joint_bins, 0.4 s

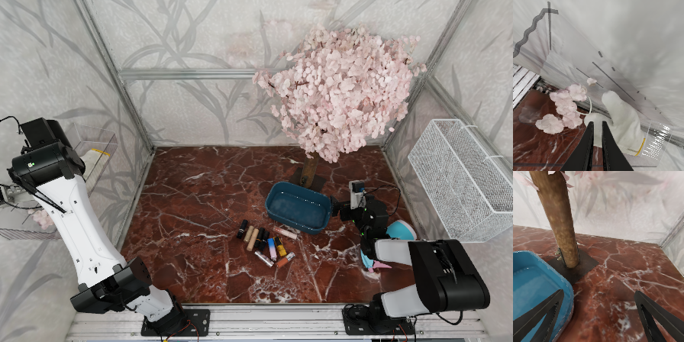R joints 3 85 20 46 -5 -5, 385 -270 108, 94 13 -31, 15 -99 5, 95. L joints 34 90 124 -90 -30 -82, 214 546 385, 14 68 -71, 77 37 51, 13. Camera -122 52 880, 63 1 -77, 0 -100 -1

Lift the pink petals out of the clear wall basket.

128 128 128 128 128 128 254 128 128 127 129 127 128 32
